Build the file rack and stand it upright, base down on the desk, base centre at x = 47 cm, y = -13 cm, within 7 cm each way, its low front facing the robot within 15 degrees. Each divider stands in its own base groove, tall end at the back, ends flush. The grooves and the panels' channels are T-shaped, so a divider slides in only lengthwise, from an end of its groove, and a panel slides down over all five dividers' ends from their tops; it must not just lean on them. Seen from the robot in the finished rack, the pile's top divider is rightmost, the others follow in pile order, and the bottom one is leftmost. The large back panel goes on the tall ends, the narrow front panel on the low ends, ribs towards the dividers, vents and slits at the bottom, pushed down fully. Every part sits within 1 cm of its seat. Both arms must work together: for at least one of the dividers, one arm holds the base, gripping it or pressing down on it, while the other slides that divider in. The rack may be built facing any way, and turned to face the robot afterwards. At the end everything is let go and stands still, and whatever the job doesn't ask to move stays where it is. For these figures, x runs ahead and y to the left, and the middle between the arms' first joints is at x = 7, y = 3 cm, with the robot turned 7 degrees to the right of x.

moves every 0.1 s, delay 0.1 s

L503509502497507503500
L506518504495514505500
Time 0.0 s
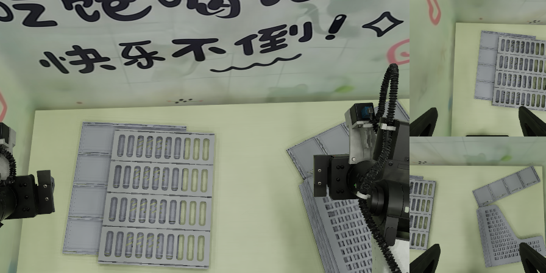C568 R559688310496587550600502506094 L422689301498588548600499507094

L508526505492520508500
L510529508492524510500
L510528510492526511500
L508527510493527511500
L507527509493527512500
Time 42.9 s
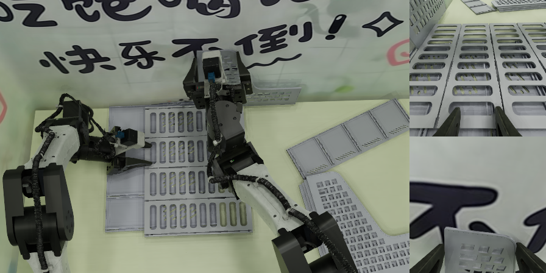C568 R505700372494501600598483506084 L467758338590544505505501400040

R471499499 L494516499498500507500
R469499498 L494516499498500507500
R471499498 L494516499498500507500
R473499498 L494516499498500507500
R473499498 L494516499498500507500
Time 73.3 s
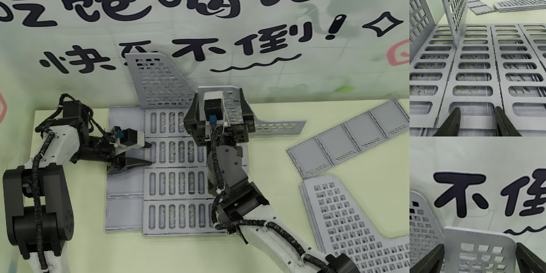C568 R506700352496501600599484504084 L467758338590544505505501400040

L494516498498500507500
L494516498498500507500
L494516498498500508500
L494516498498500508500
L494517498498500508500
L494517498498500507500
L494516498498500507500
L494516498498500508500
L494516498498500508500
L494516498498500507500
L494516498498500507500
L494517498498500507500
L494516498498500507500
R490499499 L494516498498500508500
R480499499 L494516498498500508500
R470499499 L494517498498500507500
R466501501 L494517498498500508500
R463500502 L494517498498500508500
R463499502 L494517498498500508500
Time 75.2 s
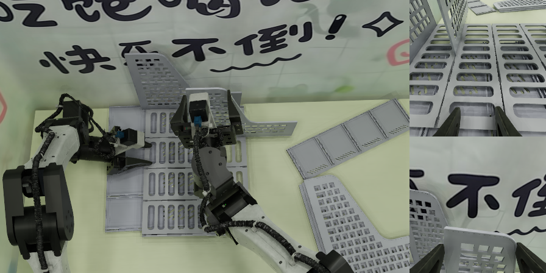C568 R498700350497502600598482504084 L467758338590544505505501400040

R465499502 L494517498498500508500
R466499503 L494517498498500508500
R467499503 L494516498498500508500
R467499503 L494517498498500508500
R478499503 L494517498498500508500
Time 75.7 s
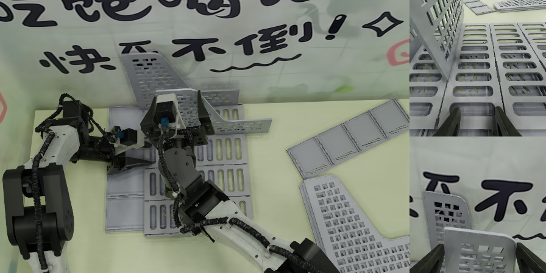C568 R484700350494503600598482506084 L467758338590544505505501400040

R481498503 L494517498498500508500
R482498503 L494517498498500508500
R480498503 L494517498498500508500
R484498502 L494517498498500508500
R484499502502500503490 L494517498498501508500
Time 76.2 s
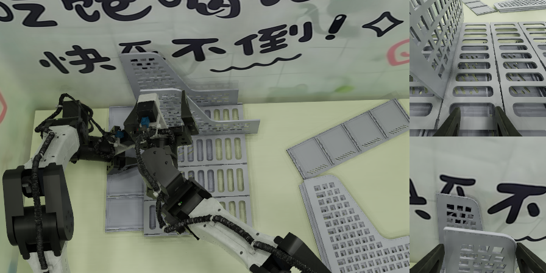C568 R478700350496503600598481504084 L466758338590543505505501400040

R483499502502500503490 L494517498498501508500
R481499502502499503490 L494517498498501508500
R480499501502499504490 L495517497498501508500
R480500501502498505490 L495517497498501508500
R479500501503498505490 L495517497498501508500
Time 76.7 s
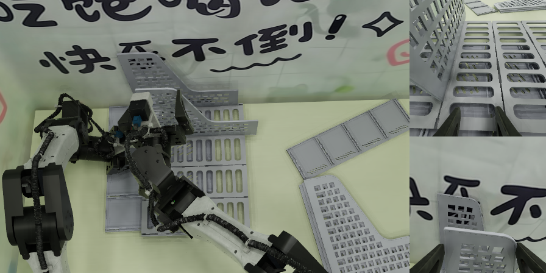C568 R476700350498504600598479503084 L466758338590543505506501400040

R479500500503498505490 L495517497498501508500
R481500500503498506490 L495517497498501508500
R484500500503497506490 L495517497498501508500
R485500500502497506490 L495517497498501508500
R486500500502497506490 L495517497498501508500
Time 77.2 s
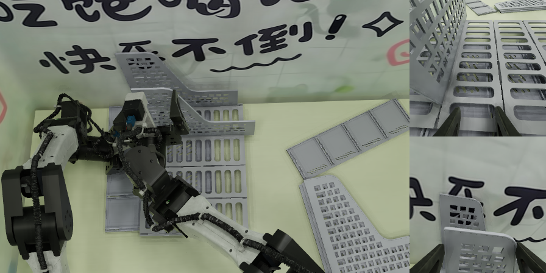C568 R474699350499503600598478502084 L466758339590543506506501400040

R486500501502497506490 L495517497498501508500
R491499502502498504490 L495517497498501508500
R496498502502499502490 L495516497498501508500
R499497502 L495516497498501508500
R500498502 L495516497498501508500
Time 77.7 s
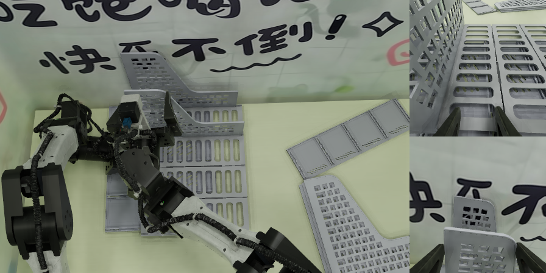C568 R470700350496503600599483504084 L466758339590543506506501400040

R500498502 L495516497498501508500
R501498501 L495516497498501508500
R501498501 L495516497498501508500
R501499501 L495516497498501508500
R502498501 L495516497498501508500
R501499501 L495516497498501508500
L495516497498501508500
L495516497498501508500
L495516497498501508500
L495516497498501508500
L495516497498501508500
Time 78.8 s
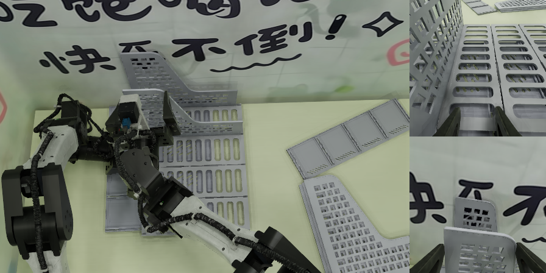C568 R469700350496502600599484505084 L466758339590543506506501400040

L495516497498501508500
L495516497498501508500
L495516497498501508500
L495516497498501508500
L495516497498501508500
R501499499500500500514 L496509499500501507500
R500499499500500500511 L496502500501501506500
R500500496500500500509 L497495501503500504500
R502508492497500498500 L498489502504500503500
R504513486495500497500 L498483501505500503500
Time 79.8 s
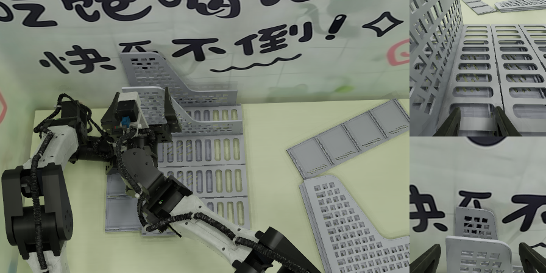C568 R469696350495498600599486504093 L466758339590543506506501400040

R506514480495500497500 L499477500507500502500
R517516476491500496500 L499476489506500502500
R529518474487500496500 L499475480506501502500
R542520478483500495500 L499474475506501502500
R549528481479500495500 L499475475507501502500
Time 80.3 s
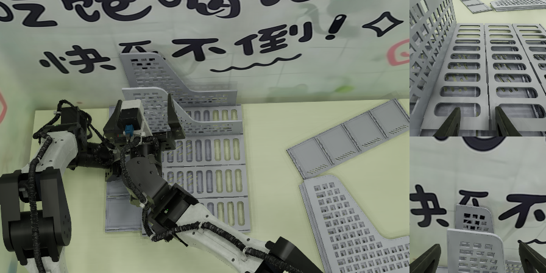C568 R472694345493499600599487507093 L466758333589545504506498400040

R551538485476500493500 L498475477508501502500
R554548488473500491500 L497475479509501502500
R553554487472499490500 L496475482510501501500
R553555484471498491500 L496474482510501501500
R542552484474499492500 L497474490511500500500
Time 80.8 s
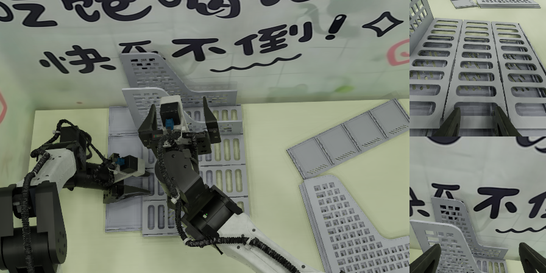C568 R489692342492514599599487510093 L466757319588548501505493400040

R542551482474499492500 L497474490511500500500
R544552481473498492500 L497474488511500499500
R553552479471499492500 L497475485511500499500
R546548479474500494500 L497475491511500499500
R543548477474499494500 L498476492512501499500
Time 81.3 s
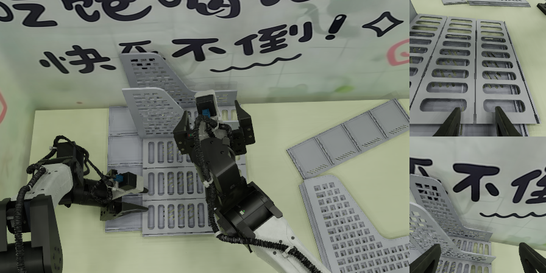C568 R504696341491531595598485515093 L466757309587550499505490401040

R543550475472499494500 L499477490511501500500
R550550475471499494500 L499478485510501500500
R542543475475500495500 L499478491511500499500
R540539473475498495500 L501483497511500499500
R540536473474497495500 L503489501511500499500
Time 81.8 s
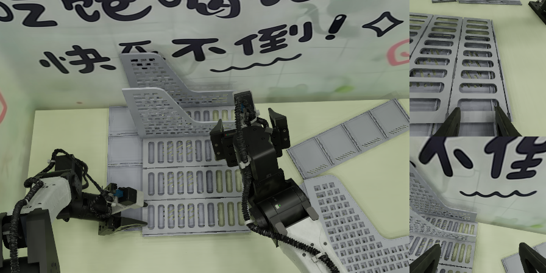C568 R519702339492549587597485518093 L466756301586551498504490401040

R548534473473498495500 L504492502511500499500
R538528474477498496500 L504490505511500499500
R535530471477497497500 L503488507510500499500
R535532468475496497500 L502487507508500499500
R543533468473497497500 L502487507508500499500
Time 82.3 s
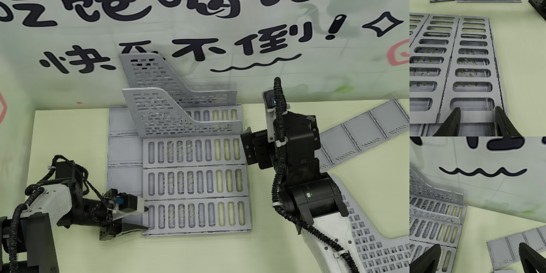C568 R534707338493563577596484522093 L466757299586551499504493400040

R531530471476498498500 L502487507508500499500
R526539470473497498500 L502487507508500499500
R526549468468497499500 L502488507507500499500
R528550468468498499500 L502489506505500499500
R527554466467498499500 L502492503
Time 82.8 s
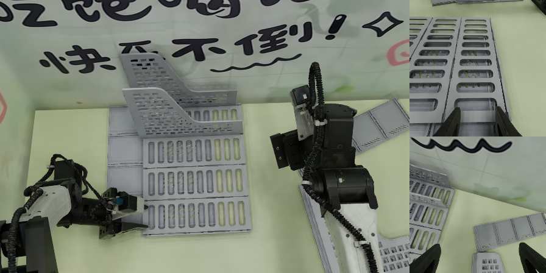C568 R549710336495575566595484526093 L466756300586551502504498400040

R522557463465497499500 L502495502
R515550464469498500500 L502496501
R516552462467499500500 L502496501
R517552460466499500500 L501496501
R514544463470500500500 L501497501
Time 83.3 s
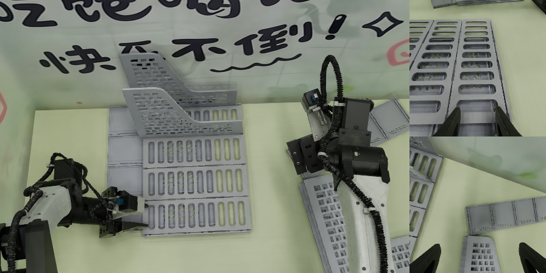C568 R558722334497589546594487532093 L466755301586551502503499400040

R517548460467500500500 L501497501
R518548457465500500500 L501497501
R517542459469501499500 L500498501
R516546456468501499500
R514544455469501499500
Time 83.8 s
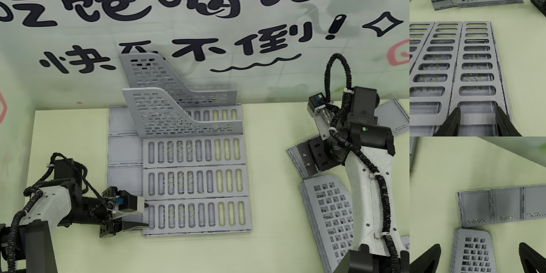C568 R565734333497596527593492537093 L467755301586550503504499400040

R511538457472501499500
R509538458475502500500
R505534459478502500500
R503535459479502500500
R502533459479503501500
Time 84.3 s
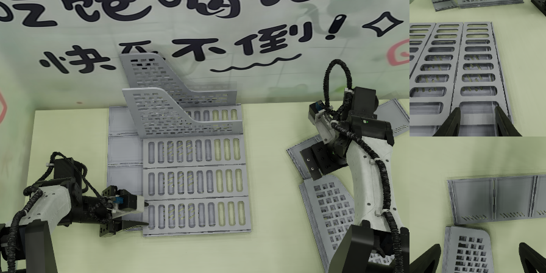C568 R568743331499599516592495539093 L467754301586550503504500400040

R501534459480503501500
R501532460481503501500
R500532460482503501500
R500532461482504501500
R500531461483504501500
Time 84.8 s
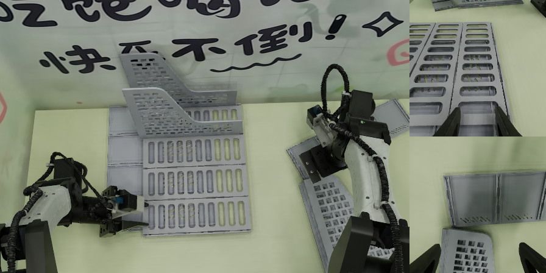C568 R569748331499599513592496540093 L467754301586550503504499400040

R500531461483504501500
R500531461483504501500
R500528461483504501500
R500525461482504501500
R500523460482504501500
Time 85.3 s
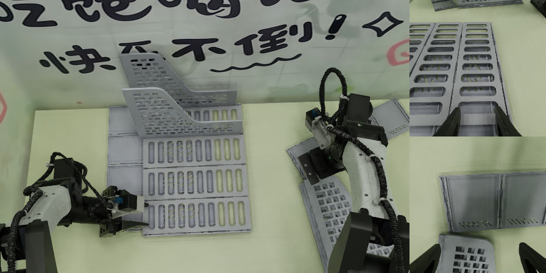C568 R569751331499599514592495540093 L467754301586550503504499400040

R500522460482504501500
R500521460482504501500
R500521460482504501500
R499518463484503501500
R498511470487503501500
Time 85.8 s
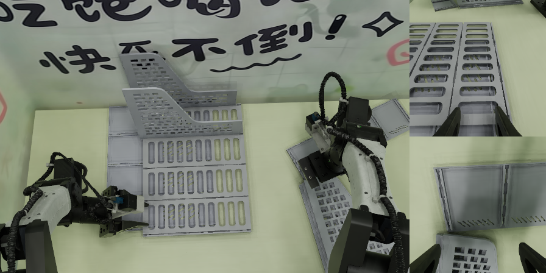C568 R569755328500600509592497539093 L467754301586550503504499400040

R497504477490502501500
R497501483493502501500
R497500487494501501500
R497500491496501501500
R498499495
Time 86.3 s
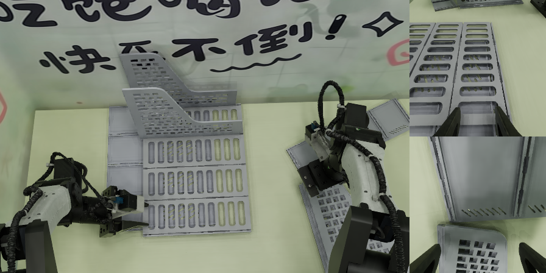C568 R569757322500600500593500538093 L467754301586550503504499400040

R499499498
hold
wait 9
R499503501 L503506500500499500500
R499506500 L505511499
R499506500 L505511499
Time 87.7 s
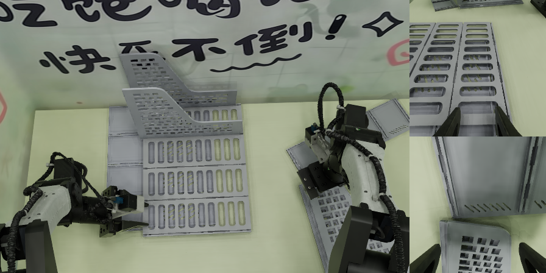C568 R569757321499600498593502537093 L467754301586550503504499400040

R500507503 L504515496
R501507506 L503516496
R501507507503500500500 L502517495
R501506507 L501519494497498500500
R501505508 L500519493497498500500
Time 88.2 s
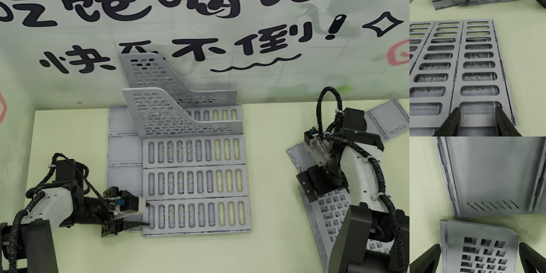C568 R569758319499600496593502537093 L467757301586551504504502400040

R501505507 L500519493497498499500
R501505507 L499518494497498499500
R501505505 L499517495
R501503503 L499517494497499502500
R500502502 L498517494498499503500
